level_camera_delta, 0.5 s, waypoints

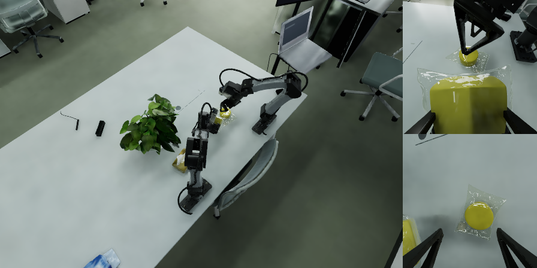R 163 1213 907, -37 92 11, 71 21 67, 92. L 82 1213 790, 44 60 67, 85 -4 -52, 72. Camera 1314, 0 86 50, 100 0 0

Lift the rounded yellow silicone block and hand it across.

R510518504501501494501 L500499501500500500494
